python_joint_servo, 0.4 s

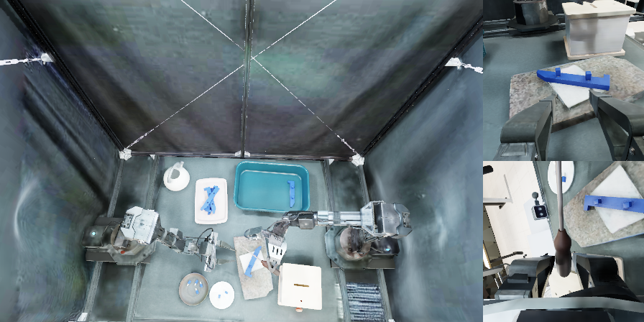R joints -7 -3 31 50 62 -12, -110 -116 152, -66 21 -72, 68 -24 -69, 23. L joints -7 24 57 -1 -70 1, -59 32 70, -13 -98 -18, -99 13 -1, 34. Camera -219 19 1258, 45 -1 -89, 2 -100 2
right.servo_j([-0.125, -0.049, 0.534, 0.877, 1.083, -0.211])
right.gripper.move(0.023)
left.servo_j([-0.127, 0.410, 0.987, -0.010, -1.227, 0.016])
left.gripper.move(0.034)

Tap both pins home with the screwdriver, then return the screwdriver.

right.servo_j([-0.034, -0.099, 0.541, 0.758, 1.035, 0.248])
right.gripper.move(0.000)
